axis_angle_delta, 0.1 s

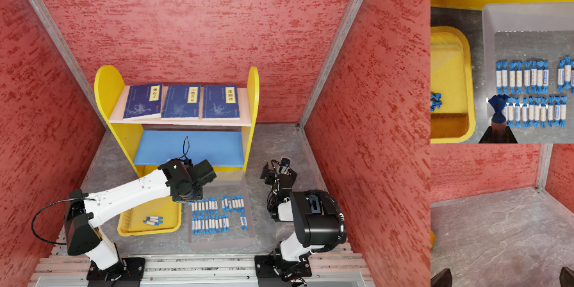R 372 -344 115, 95 -21 -23, -23 -97 -5, 93. L 218 33 174, 30 1 -95, 5 -100 0, 11. Camera -118 -62 887, 63 0 -77, -1 -100 -1

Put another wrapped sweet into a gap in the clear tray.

right position: 0.0 0.0 0.0; rotation: 0.79 -0.44 -0.44 0.1
left position: 0.5 -3.0 -1.5; rotation: 0.04 -0.27 0.96 0.6; gripper: 0.7
